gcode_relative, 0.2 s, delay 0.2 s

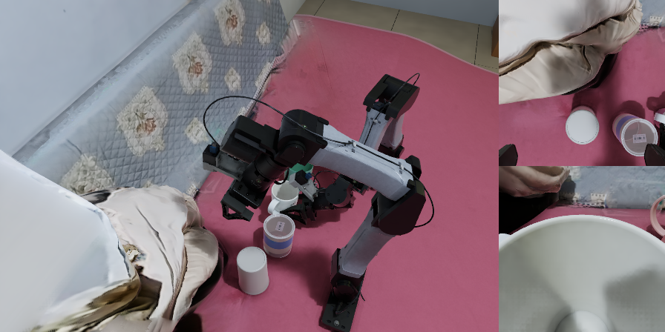R 234 56 78, 91 21 -35, 21 -98 -4, 71. L 275 301 357, 46 1 -89, 2 -100 0, 92. Camera 31 801 1047, 27 -63 -73, -92 -40 0

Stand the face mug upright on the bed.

T1 G91 G1 X0.0 Y0.0 Z0.0 A-0.1 B-0.1 C-0.2 S92.2
T2 G91 G1 X0.0 Y0.0 Z0.0 A0.0 B0.0 C0.0 S92.2
